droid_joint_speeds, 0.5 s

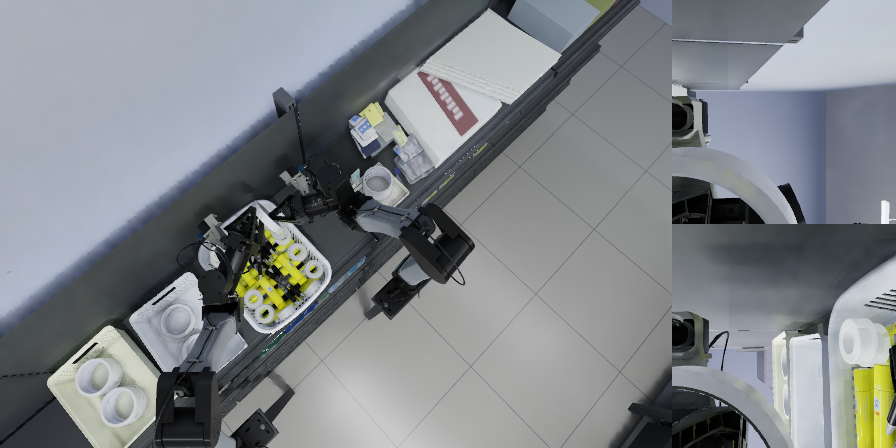R joints 5 84 35 31 -53 70, 351 -145 184, 50 85 -19, -3 -20 -98, 9. L joints -43 113 61 64 23 -100, 358 -109 257, 40 -90 18, 1 20 98, 52. Camera 23 -47 1083, 22 -21 -95, -68 -73 0

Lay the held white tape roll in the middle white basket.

[0.00, 0.00, 0.00, 0.00, 0.00, 0.00, 1.00, 0.00, 0.00, 0.00, 0.00, 0.01, 0.00, 0.87]
